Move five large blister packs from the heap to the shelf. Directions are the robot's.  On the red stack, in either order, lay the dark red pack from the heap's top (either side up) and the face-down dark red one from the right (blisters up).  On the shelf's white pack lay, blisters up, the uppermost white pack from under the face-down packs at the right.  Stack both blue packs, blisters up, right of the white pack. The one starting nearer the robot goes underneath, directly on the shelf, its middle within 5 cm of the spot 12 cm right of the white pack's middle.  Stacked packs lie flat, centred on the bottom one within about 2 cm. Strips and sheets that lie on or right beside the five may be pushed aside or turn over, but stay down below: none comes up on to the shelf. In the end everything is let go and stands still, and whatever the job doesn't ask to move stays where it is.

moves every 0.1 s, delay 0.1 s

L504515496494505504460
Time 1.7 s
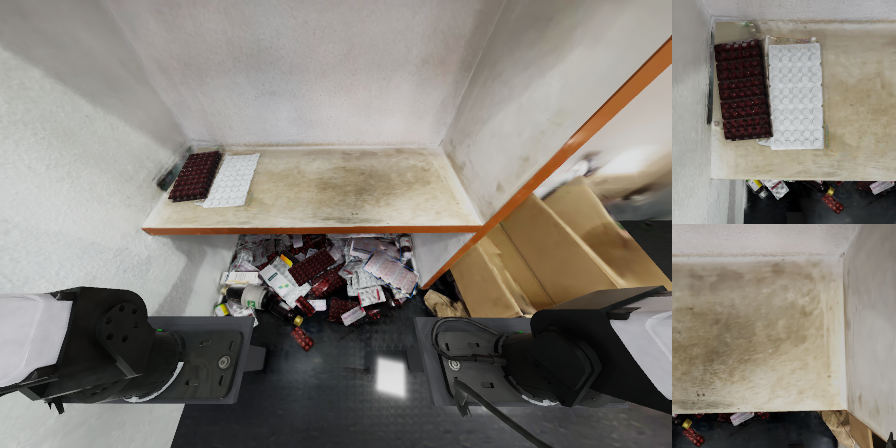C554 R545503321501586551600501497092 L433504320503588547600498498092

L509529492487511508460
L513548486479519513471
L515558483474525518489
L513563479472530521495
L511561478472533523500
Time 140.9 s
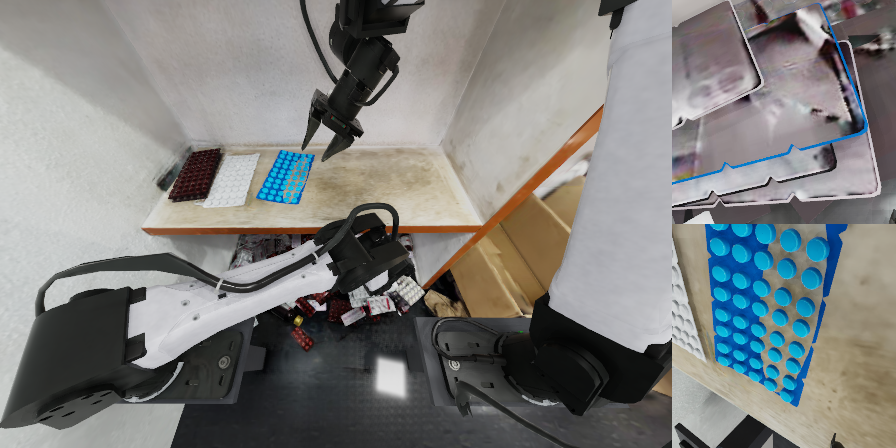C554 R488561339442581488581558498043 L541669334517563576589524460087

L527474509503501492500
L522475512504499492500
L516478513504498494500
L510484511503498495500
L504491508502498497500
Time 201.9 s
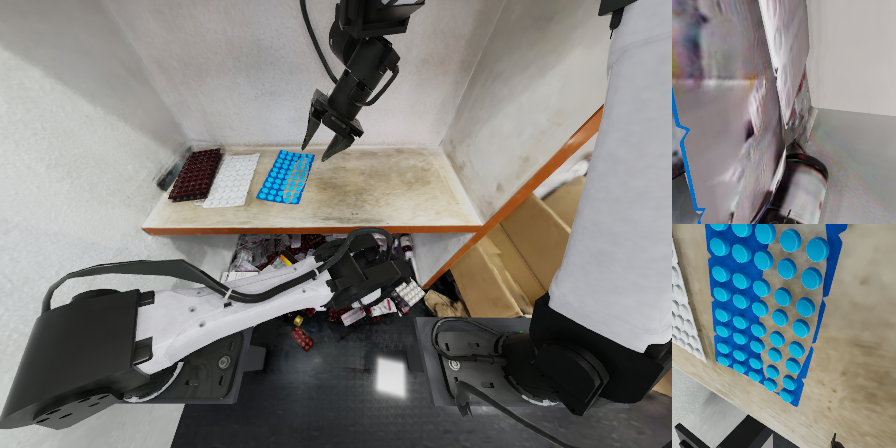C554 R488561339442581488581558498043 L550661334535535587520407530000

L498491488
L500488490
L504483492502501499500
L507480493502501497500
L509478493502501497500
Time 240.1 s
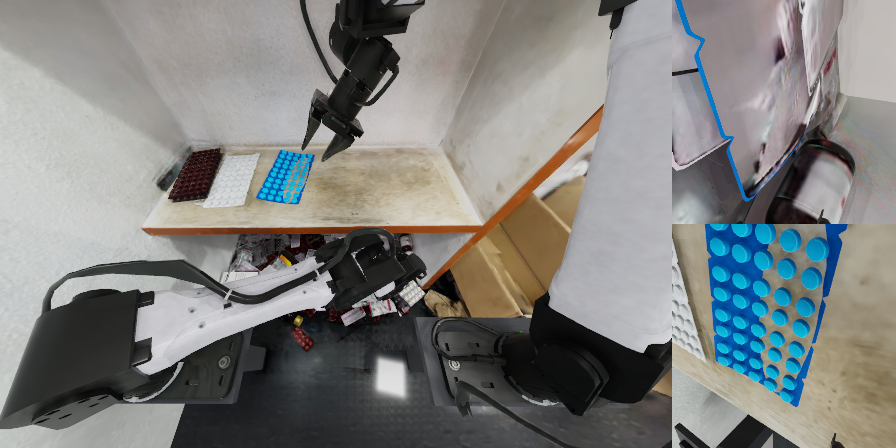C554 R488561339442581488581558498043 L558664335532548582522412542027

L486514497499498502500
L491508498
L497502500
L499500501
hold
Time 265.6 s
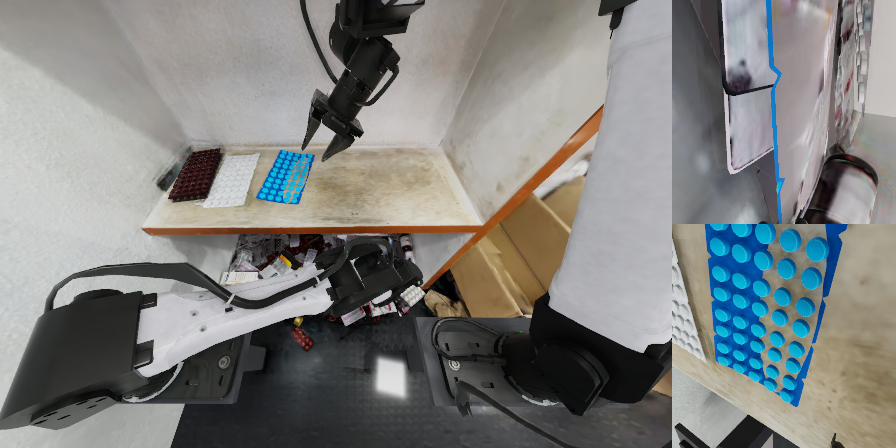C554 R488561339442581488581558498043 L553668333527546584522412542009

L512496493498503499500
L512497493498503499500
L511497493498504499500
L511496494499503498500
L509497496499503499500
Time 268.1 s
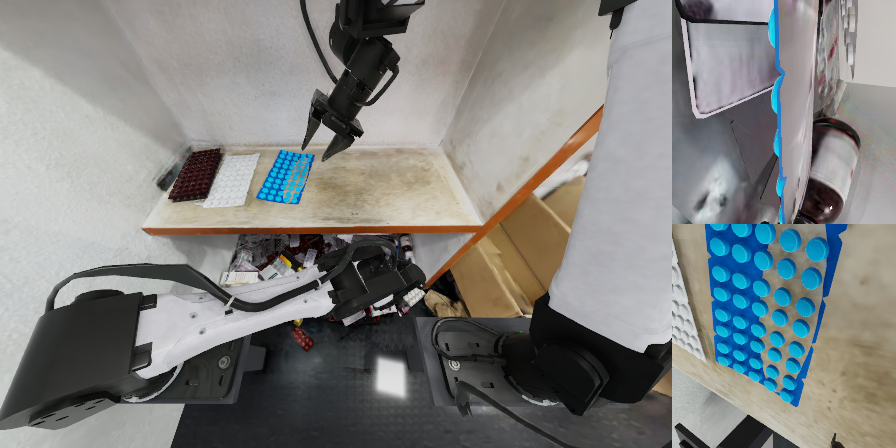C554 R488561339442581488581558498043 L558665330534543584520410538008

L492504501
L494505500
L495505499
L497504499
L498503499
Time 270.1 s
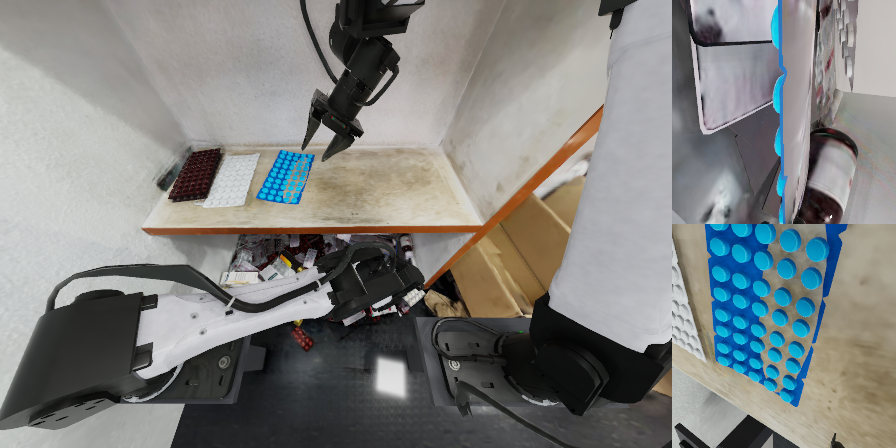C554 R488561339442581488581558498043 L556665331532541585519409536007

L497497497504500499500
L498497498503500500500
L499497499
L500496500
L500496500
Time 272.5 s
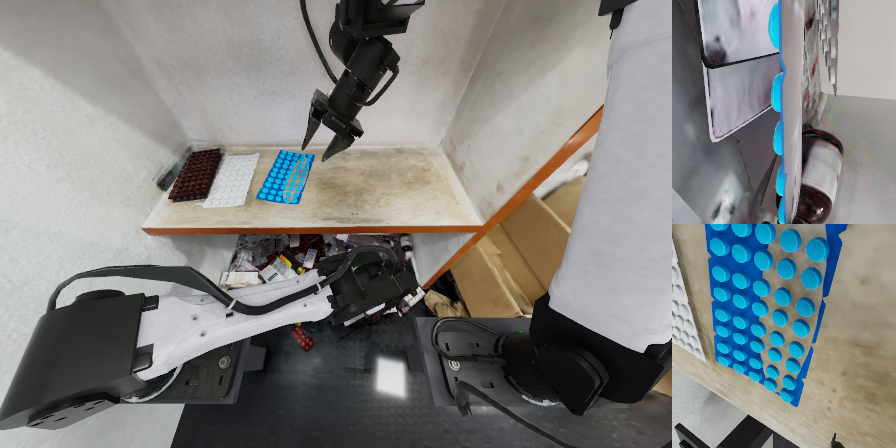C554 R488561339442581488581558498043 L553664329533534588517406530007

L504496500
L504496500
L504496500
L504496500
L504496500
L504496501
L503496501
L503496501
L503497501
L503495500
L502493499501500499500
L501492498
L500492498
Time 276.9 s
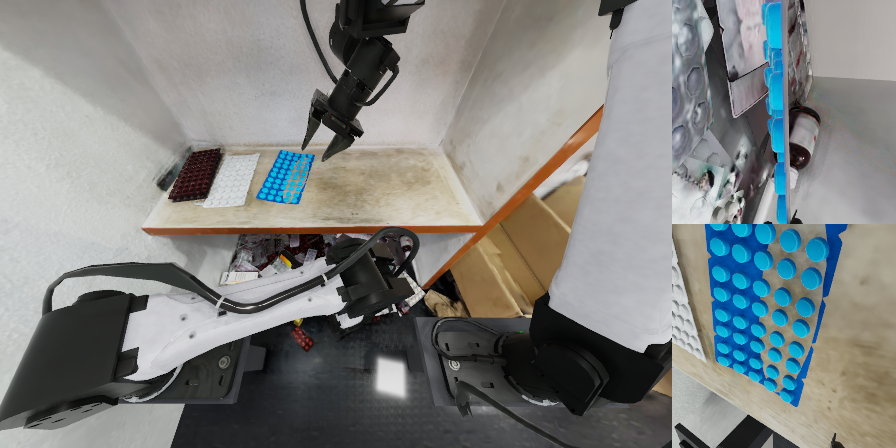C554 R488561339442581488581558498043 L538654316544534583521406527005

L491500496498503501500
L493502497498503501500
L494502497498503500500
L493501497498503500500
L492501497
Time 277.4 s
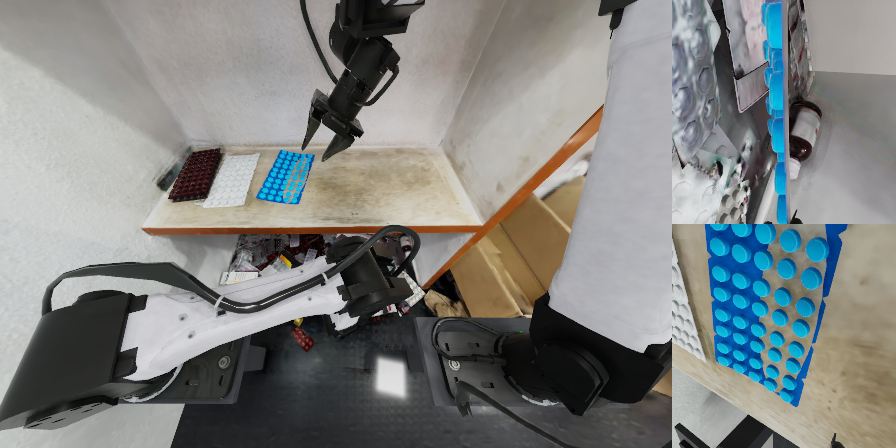C554 R488561339442581488581558498043 L536653314547535581522407528005

L491501498
L492501499
L495502501
L497502502
L497502502
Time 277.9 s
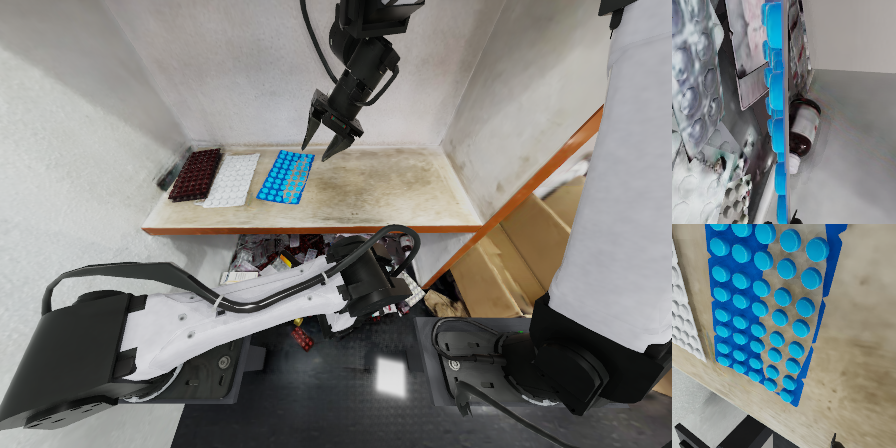C554 R488561339442581488581558498043 L534652313548535580522407528005

L497502502
L497502502
L498502502
L498502501
L499502500
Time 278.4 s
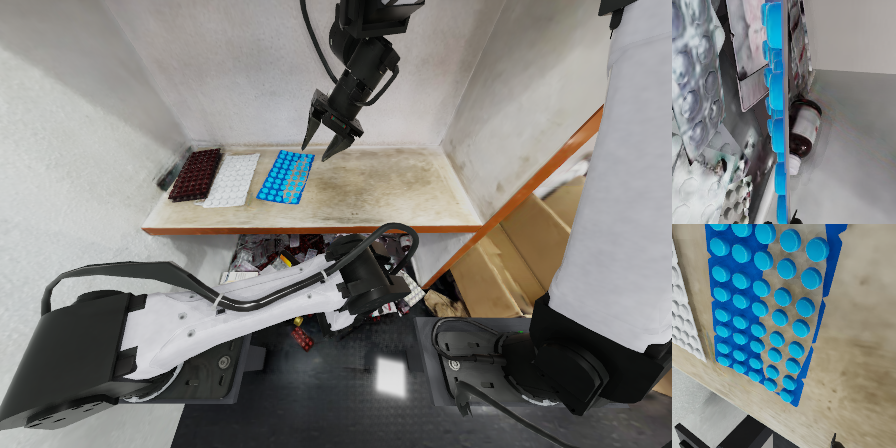C554 R488561339442581488581558498043 L534652313548536580522407528005

hold
L498502500
L498502499
L498502499
L498501499
L498501499
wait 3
R502489495498502504500 L499497500503505509500
R505477490496503507500 L498493501505511517500
R510459490496506514500 L500488499508517525500
R513441494497508519500 L505484497510522528500
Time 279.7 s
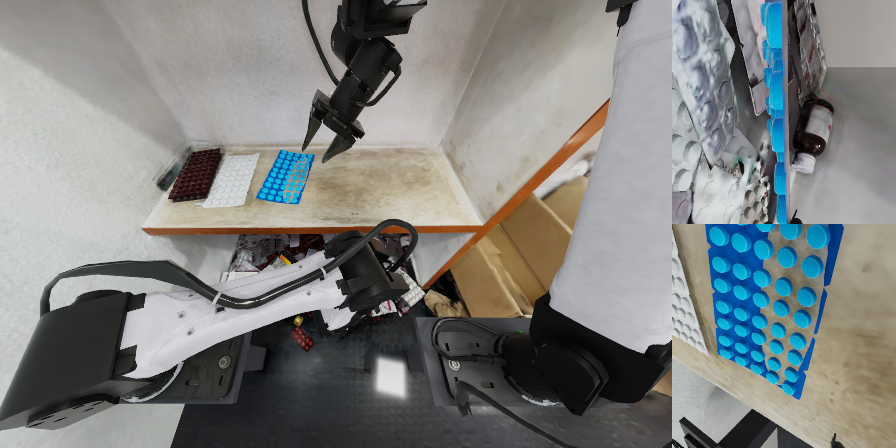C554 R488560337440579486580560496043 L531652312549540578534410525005

R515432498499509523500 L507485492511527531500
R515432498499509524500 L505489487511529533500
R515436496499508525500 L502493484511531533500
R515437496499507525500 L501492483511532532500
R516436496501506525500 L500491482511533531500
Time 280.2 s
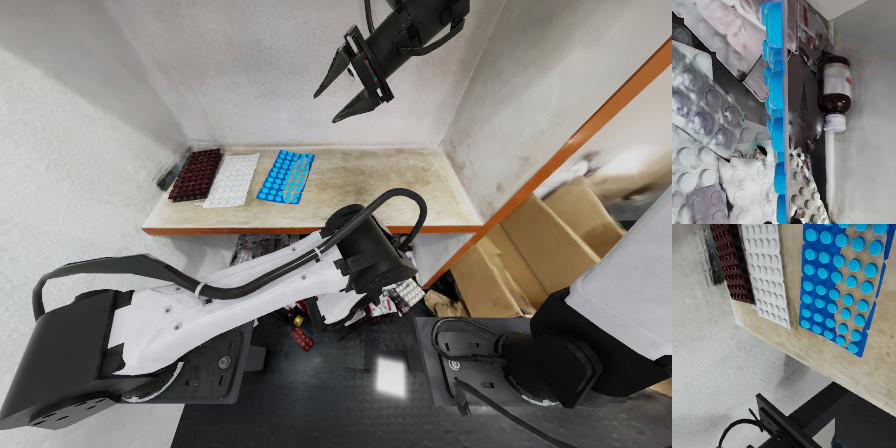C554 R496536339420560496561579488043 L530648308553553566571430498005

R517435496503505525500 L500490481511534529500
R518436495505503524500 L500489480511536527500
R519437493505502523500 L498489479510537526500
R517444492506501520500 L496488478509538525500
R516450492506500518500 L496486478509539522500
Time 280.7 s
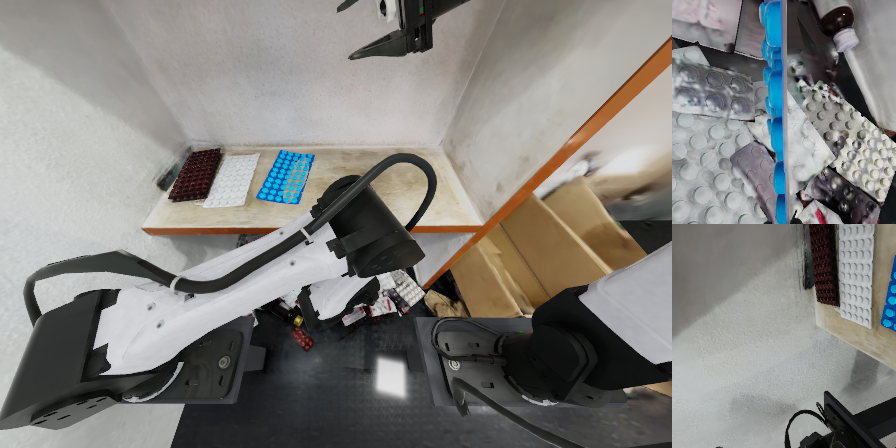C554 R504514340407536506536593490043 L526645300555568549583463458005

R509466491504499513500 L497483479508538518500
R504480493502499508500 L496483479507537515500
R501490494500499505500 L496481479505535512500
R501494495499499503500 L497479479504534509500
R502494495 L497473480503534505500
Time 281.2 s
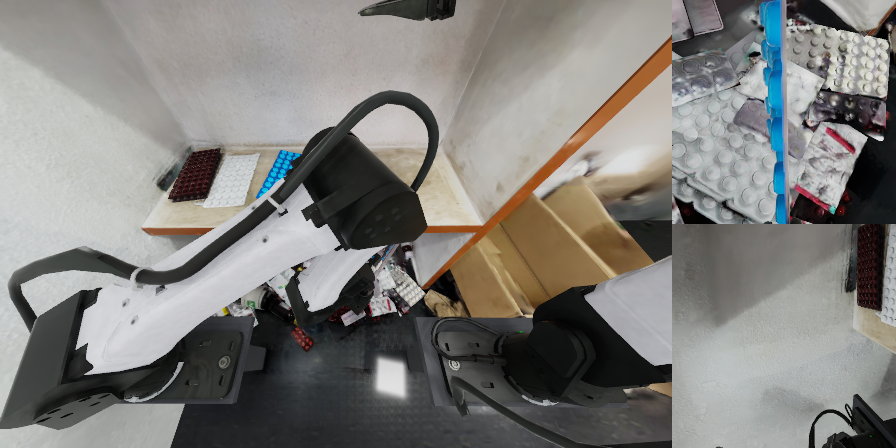C554 R507505339404525508525597494043 L521638292555578530563486423005

R502494496 L496468481503534502500
R502495497 L496461481503533498500
R501495497 L496456480503533495500
R501497498 L497452480503532491500
L497450481504530488500
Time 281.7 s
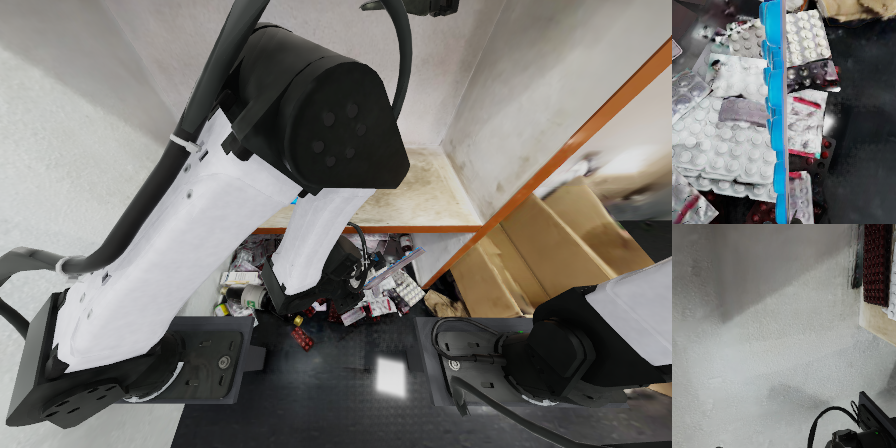C554 R507503338403523507523597494043 L516624288560579513531492405005

L497446482506528485500
L495443482507527482500
L495438486511525479500
L495435490514524476500
L496434498518521475500
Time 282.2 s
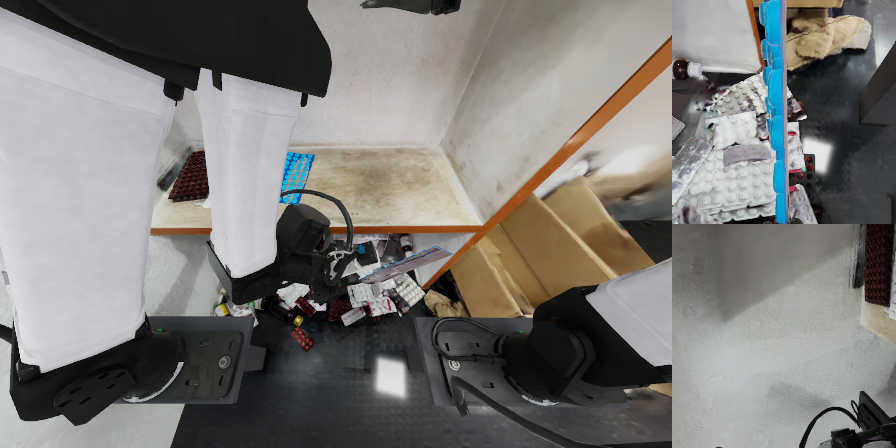C554 R507503337403523507523597494043 L512601286576565503503501400005

L495434504521518475500
L495437513523514477500
L493440519524512479500
L491444524525509482500
L490448527525507484500
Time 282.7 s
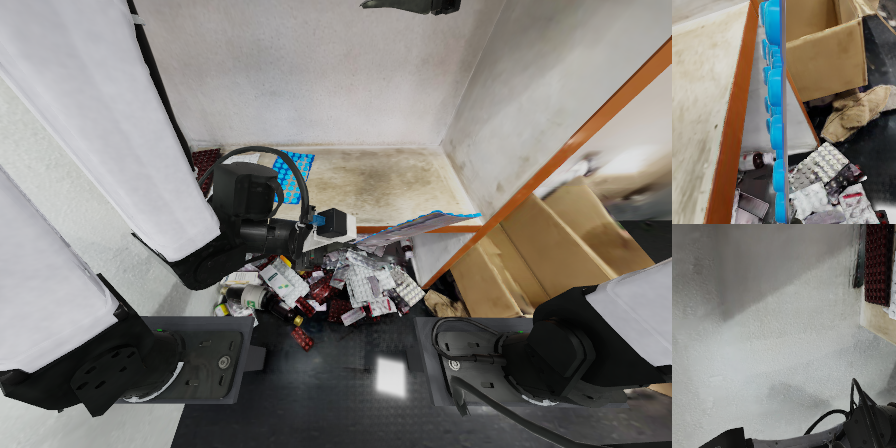C554 R507503337403523507523597494043 L508576295592538510497534406005

L488450530525505486500
L488450534526504488500
L484448538527502490500
L481446540529501492500
L477446540529500494500
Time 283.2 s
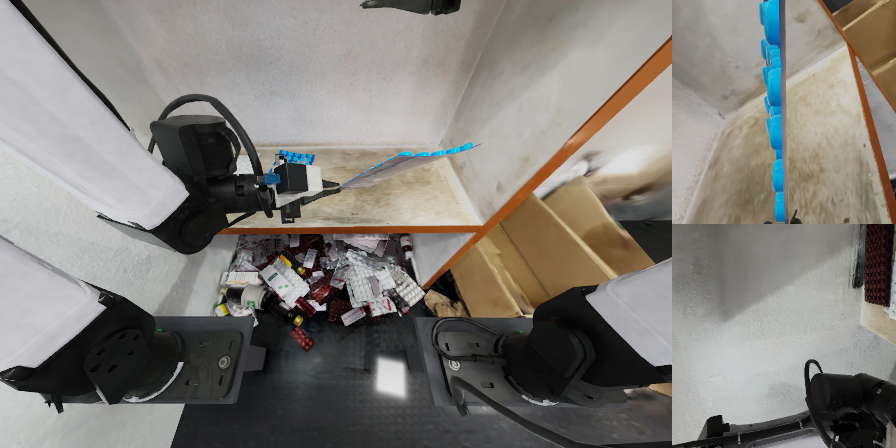C554 R507503337403523507523597494043 L501557312596518524507565425005

L475446540528499496500
L472447539527498498500
L470447539527497500500
L468447537526496501500
L467446536525494502500
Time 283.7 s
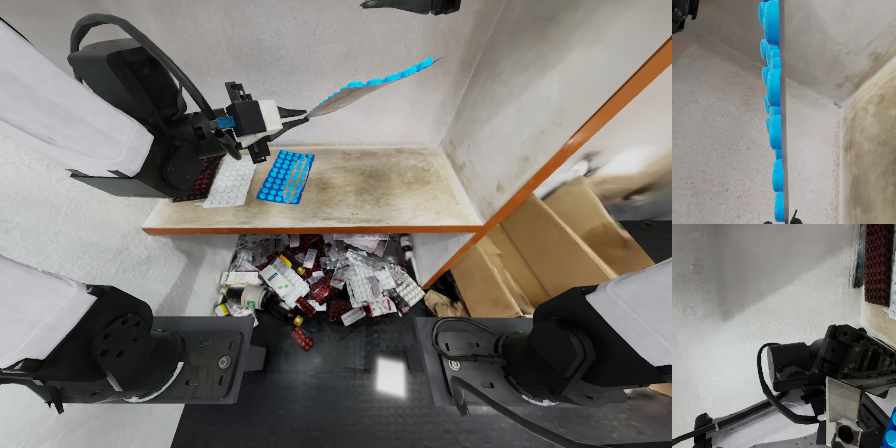C554 R507503337403523507523597494043 L487537332593503537515589456005

L466448533522493503500
L465448532520493503500
L470455527516494503500
L475463523512494502500
L487477513506497501500
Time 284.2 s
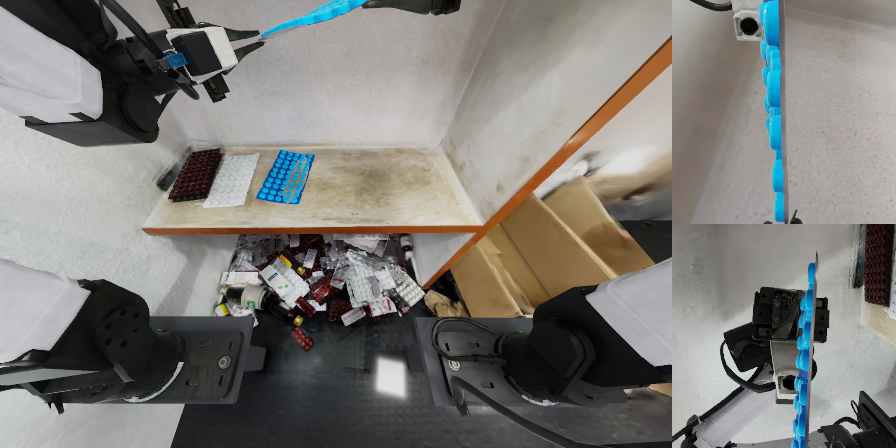C554 R507503337403523507523597494043 L473517346588493548514598487005

L494487507
L498493503
L499493503
L499493503
L499493503
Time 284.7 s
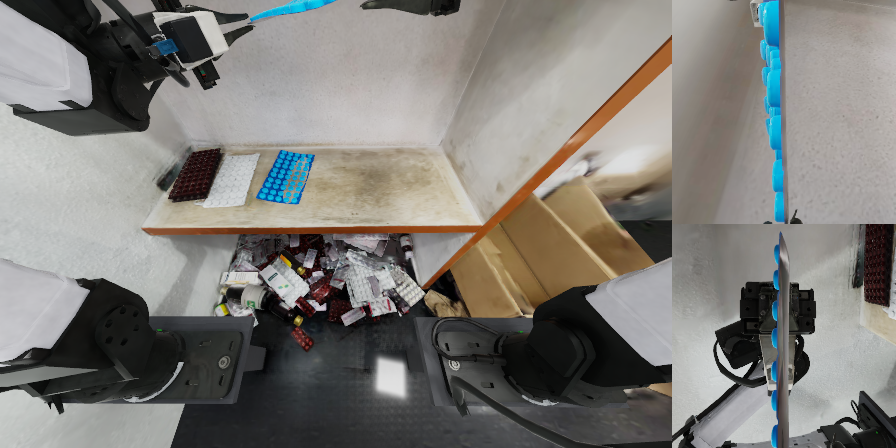C554 R507503338403523507523597494043 L470515348587492549514599491005

L499494502
L500496501
hold
hold
hold
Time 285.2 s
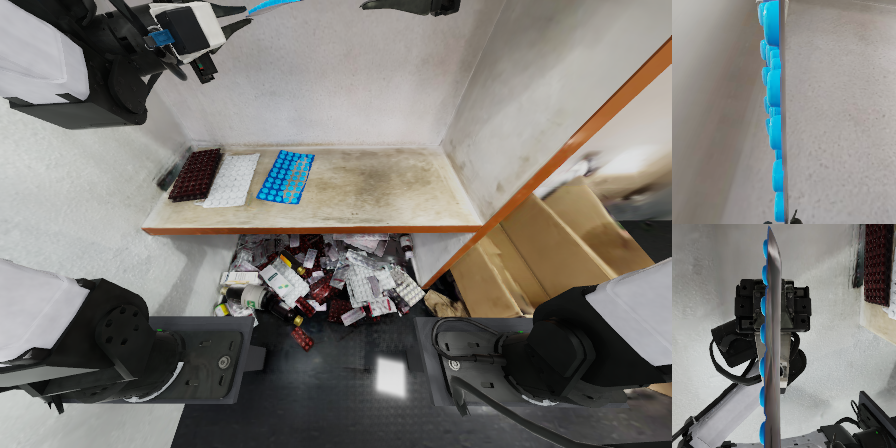C554 R507503338403523507523597494043 L470513349587492549514599491005

hold
hold
hold
hold
R492498500502499496500
R485496500503498492500
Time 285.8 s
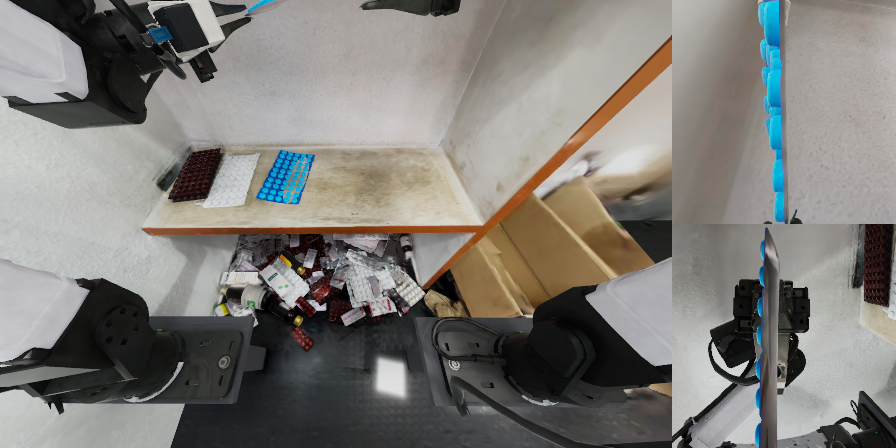C554 R507503338403524507523597494043 L470513349587492549514599491005

R480496501504498491500
R476499499505497493500
R479503499503498495500
R486503499501499496500
R487503499
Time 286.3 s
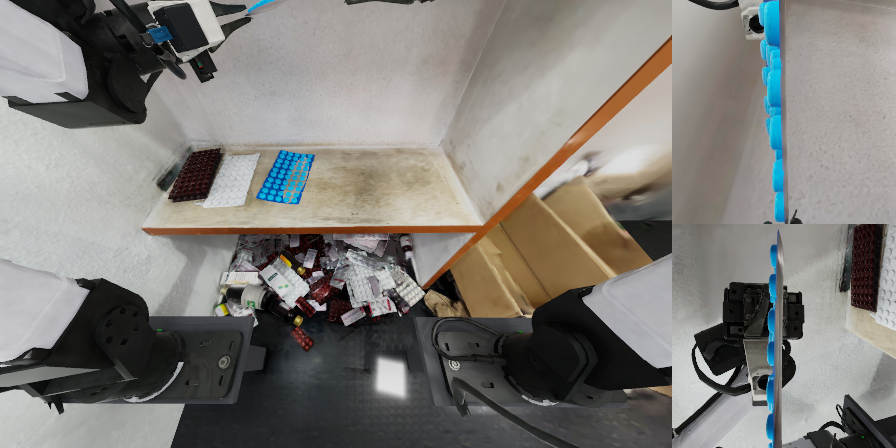C554 R502502338405531507531595498043 L470513349587492549514599491005

R487502499
R486502499
R486503497
R486505496
R487506495
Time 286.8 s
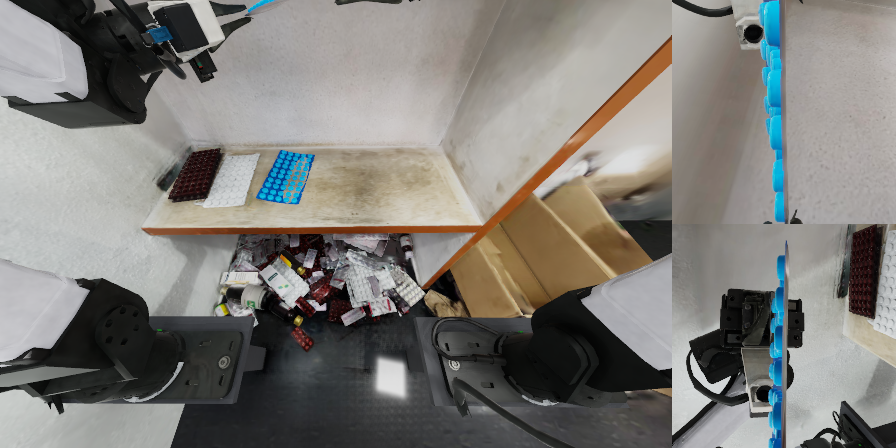C554 R499502339406532508533595501043 L470513349587492549514599491005

R490507494497499499500
R493506494497499499500
R494506495
R494505494
R494505494
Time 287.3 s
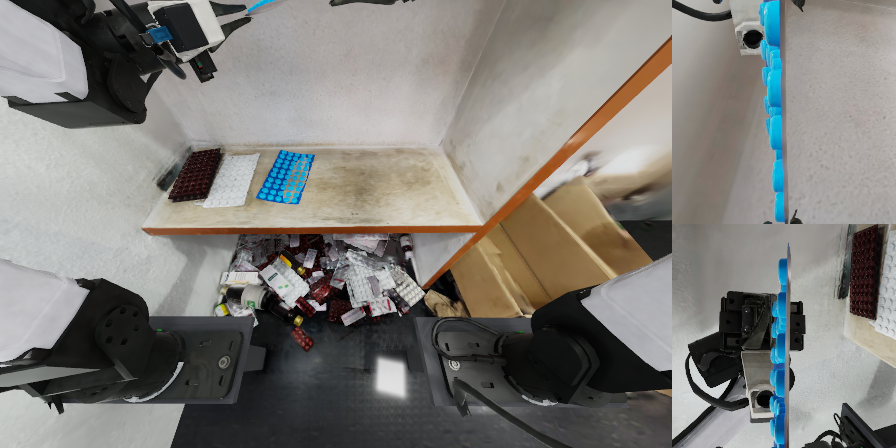C554 R497503339406533507533594500043 L470513349587492549514599491005

R495504495
R497502497
hold
hold
R500498499
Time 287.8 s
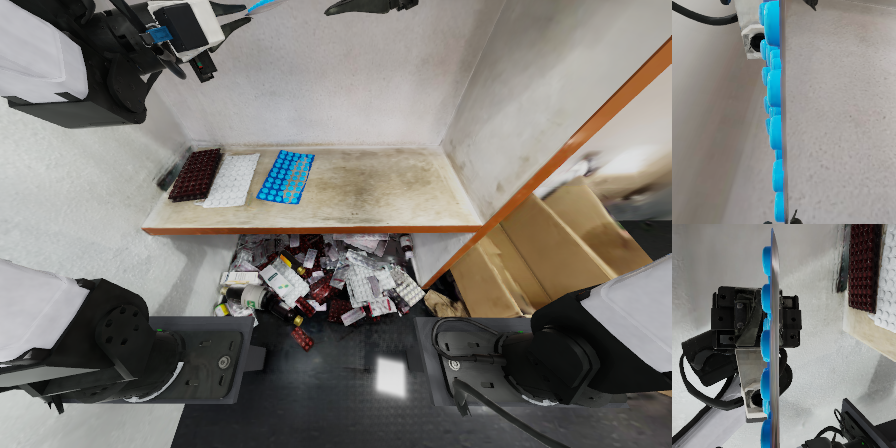C554 R496505338406534506534594498043 L470513349587492549514599491005

R500498499
R500498499
R500498499
R500498499
R500498499
R501498499
R501498499
R501498499501500500491
R500498499501500500491
R500498499501500500482
R501498500501500500482
R500499500500500500483
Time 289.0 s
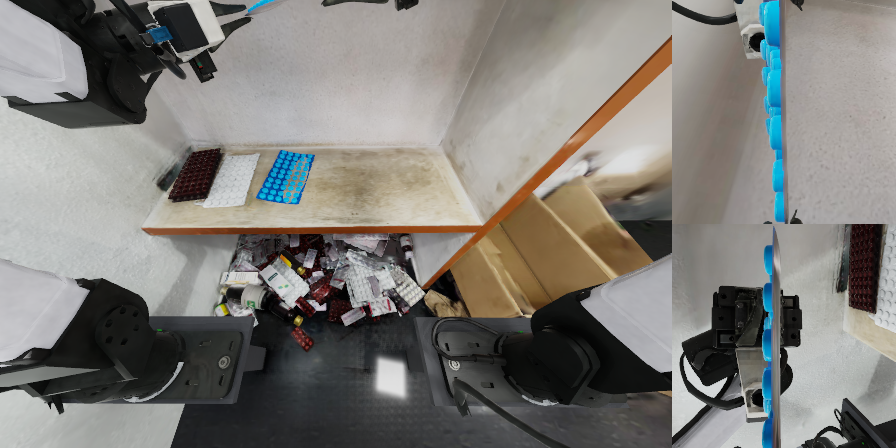C554 R496504338406534506534594498023 L470513349587492549514599491005

R500500500500500500487
R500500500500500500489
R500500500500500500494
hold
hold
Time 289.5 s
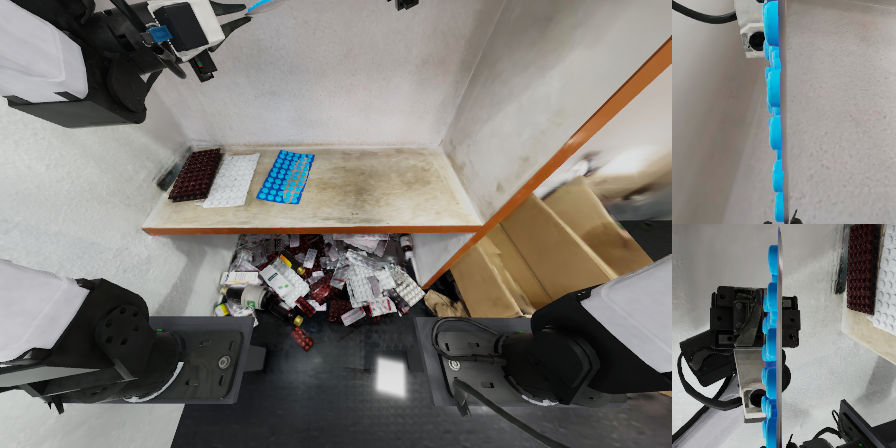C554 R496505338406534506534594499005 L470513349587492549514599491005

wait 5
L500501499500500501537
L500501499500500500537
L500501499501500500519
hold
L500504501
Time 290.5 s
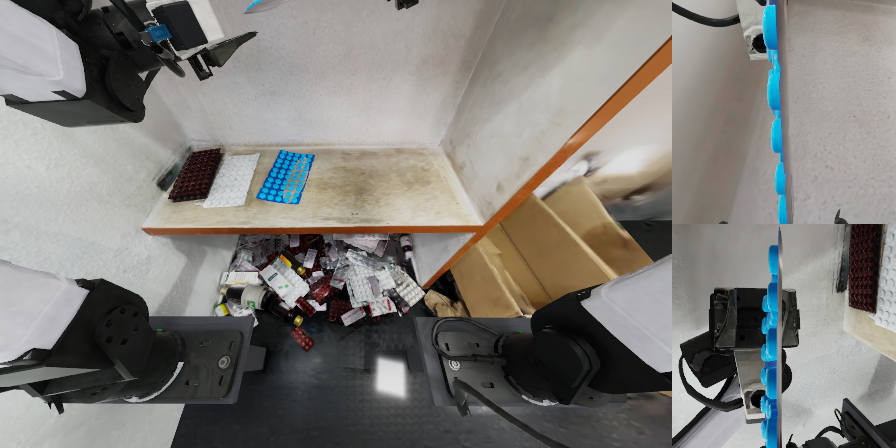C554 R496504338406534506534594498005 L470512348587492549514599493041

L500504501
L494505498
L489505495
L484508492497500500500
L483511491495501499500
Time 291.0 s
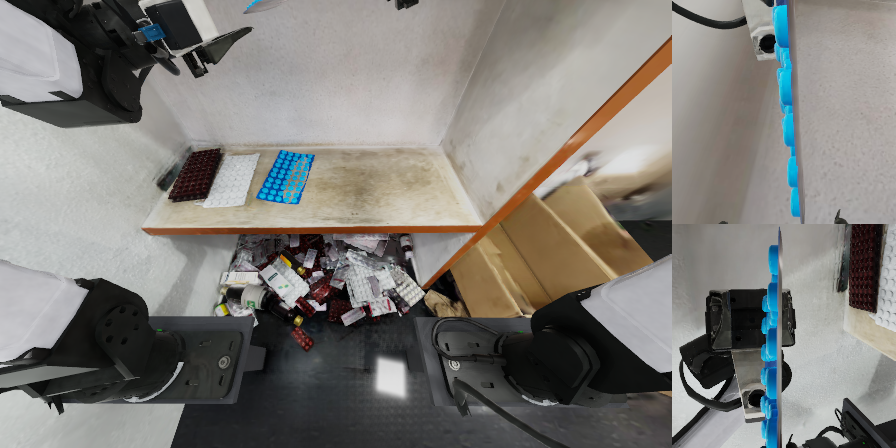C554 R496504338406534506533594498005 L468511348586490549513599496041

R510499506 L489510492495502499500
R519497512 L495511496493502499500
R513510520505502496496 L498513499493501499500
R504529527509504491496 L498511500495501499500
R488555525508509485496 L498509500496500499500
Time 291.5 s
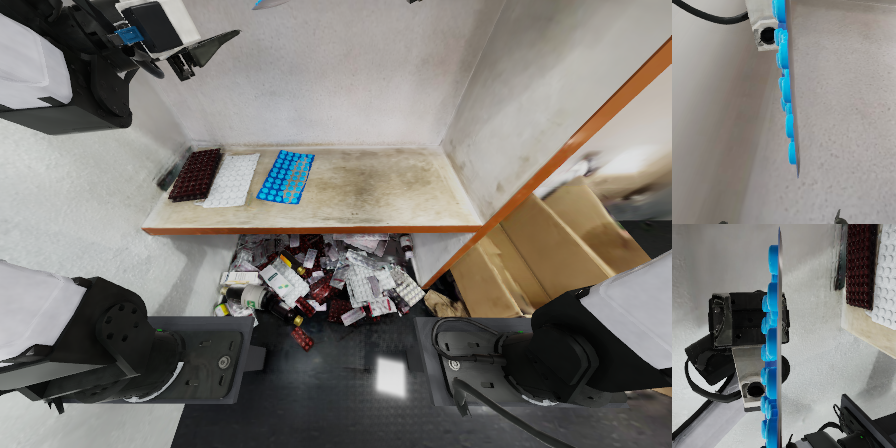C554 R499503339406534507534594499005 L465511346587491548513599495041

R480576523505514481496 L498509500496500499500
R475583515501519481496 L498509500496500499500
R479576513501524482496 L498506501497500499500
R485565511501527486496 L499504501
R490558510502529489496
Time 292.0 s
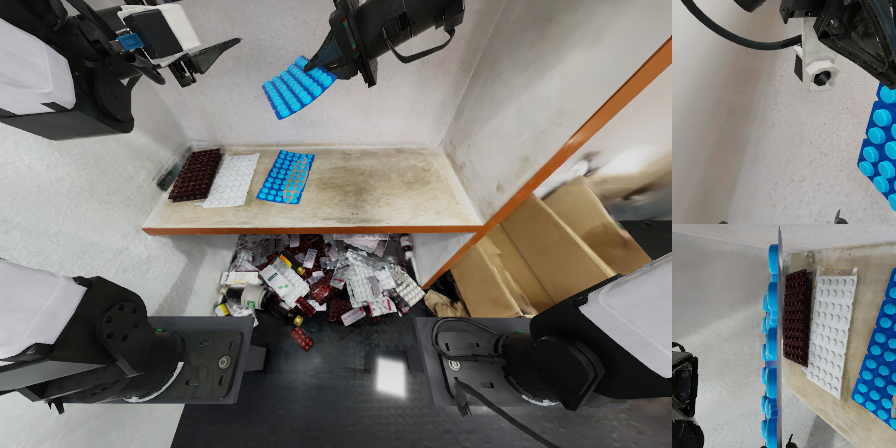C554 R487530345415547525550586508005 L465513346587492549514599492041

R495554508501530492496
R497552506501530494496
R500549504501530497496
R503550502501529499496
R506550502499526499496
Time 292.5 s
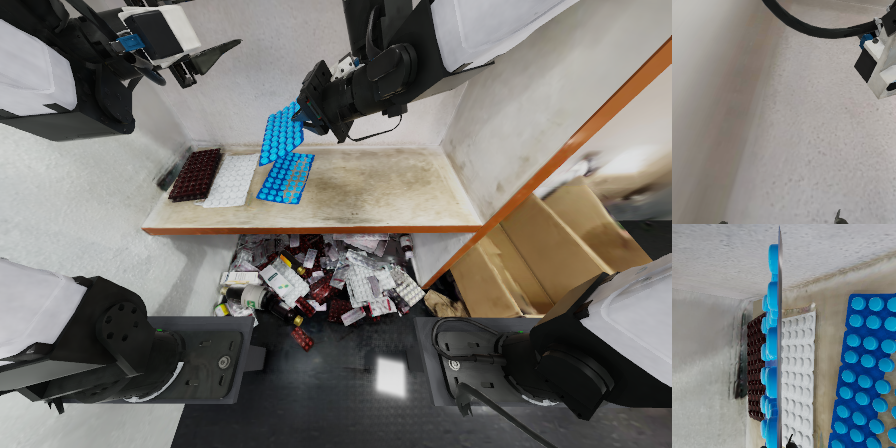C554 R480546344426544551553585503005 L465513346587492549514599491041

R508553503496523497496
R510539505495517497496
R510525507496512497496
R509515507498509497496
R507513506499507497496
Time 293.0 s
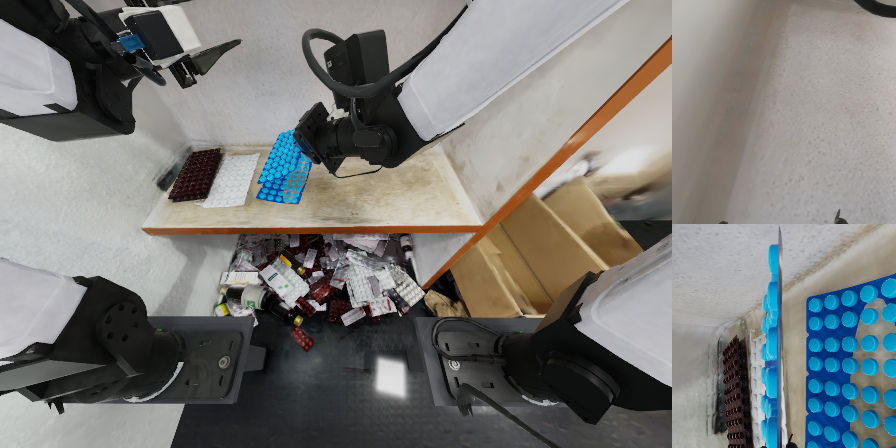C554 R480557343435544562552585493005 L465513346587492549514599491041

R506513505499506497496
R505513504498505497496
R504512502498504498496
R503508501
R501504501
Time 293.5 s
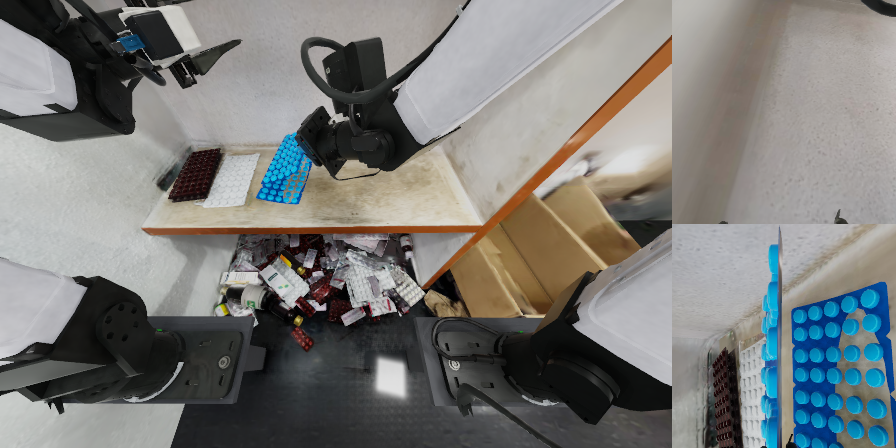C554 R482560344439546565553584490005 L465513346587492549514599491041

hold
hold
hold
hold
R497505500
R494510500
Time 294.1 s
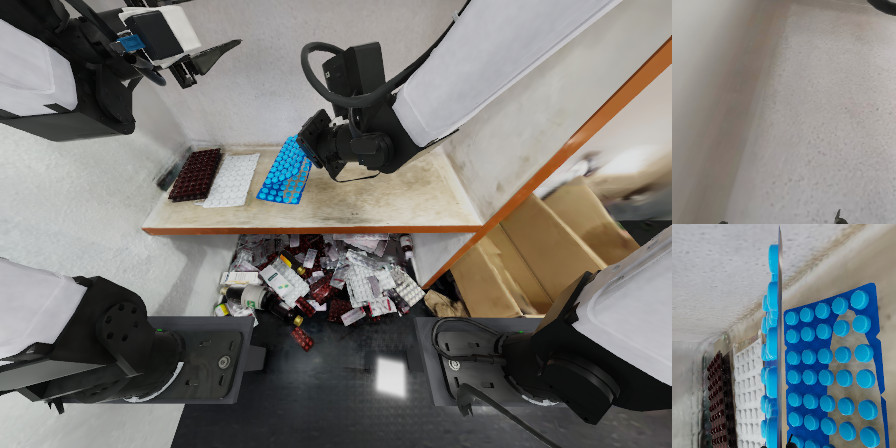C554 R482561344440546565553584489005 L465513346587492549514599491041

R496510499
R496510499
R496507500
R496509500
R498507500
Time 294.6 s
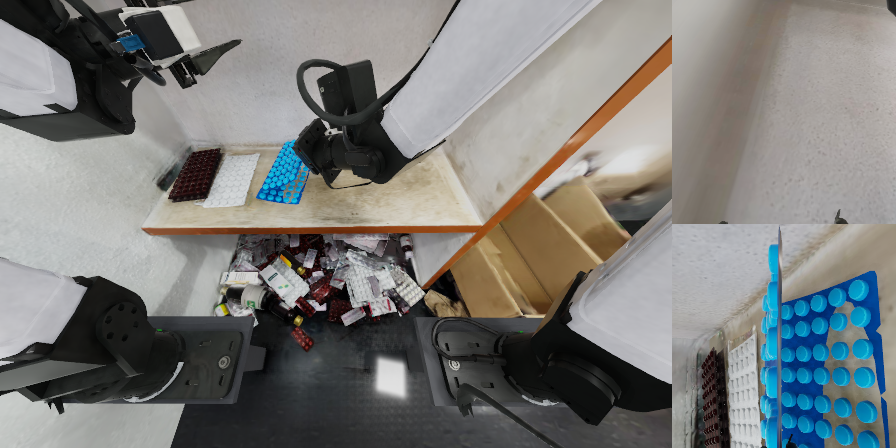C554 R480565344439546565553584490005 L465513346587492549514599491041

R498505501
R498505501
R497507501
R497507500
R498504501
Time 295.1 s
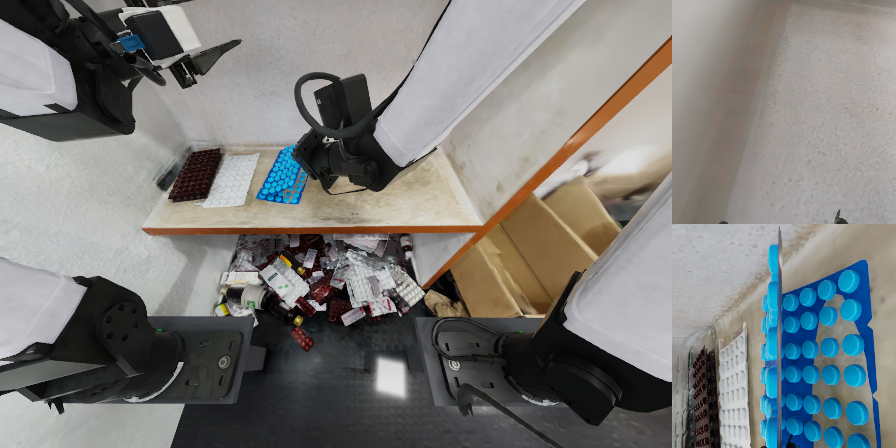C554 R479568344439546565553584490005 L465513346587492549514599491041

R498501501
R499499502
R499498502
R499498502
R499498502
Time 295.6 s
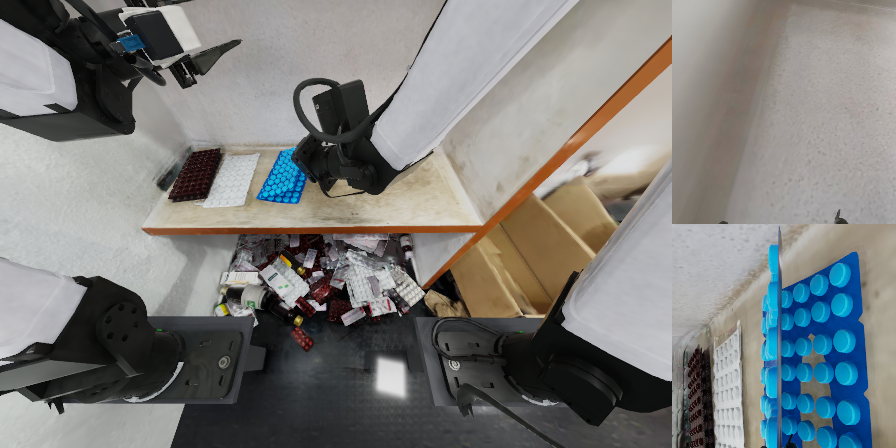C554 R478569344440547565553584489005 L465513346587492549514599491041

R499498502
R499498502
R499498501
R499497501
R499497501
R499497501
R499497501
R499498501
R498500501500500494538
R498502501499500487538
R498502501499499482523
R499496504501499481500
R499492506503499481500
